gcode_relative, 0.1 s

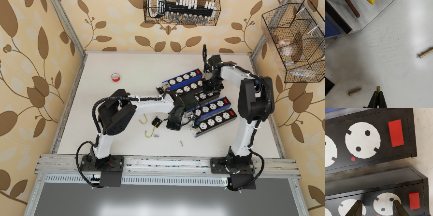R 399 -228 59, 18 5 -98, 25 -97 0, 40. L 187 -41 46, 0 -9 -100, -97 24 -2, 4. Camera -184 17 884, 50 1 -87, 2 -100 0

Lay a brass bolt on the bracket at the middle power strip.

T1 G91 G1 X0.0 Y0.0 Z0.0 A0.0 B0.0 C0.0 S39.6
T2 G91 G1 X8.8 Y-0.7 Z0.6 A-0.2 B-0.6 C-3.8 S0.0
